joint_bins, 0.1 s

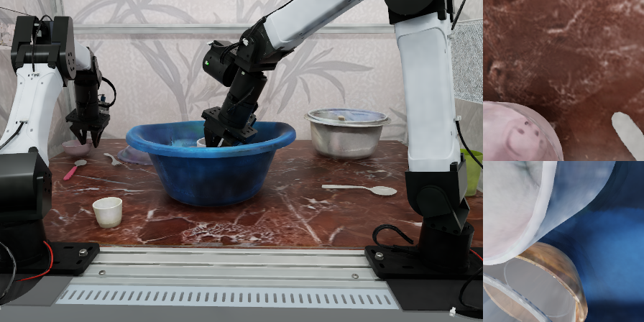R joints 52 103 74 -36 -7 76, 244 46 91, 16 42 -89, -34 -83 -45, 19. L joints 12 141 125 -55 -7 15, 538 445 42, 29 19 -94, 0 -98 -20, 32. Camera -438 -30 303, 95 3 -31, 3 -100 0

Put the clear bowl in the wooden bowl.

128 125 133 117 129 128 93 128 128 128 128 128 128 0
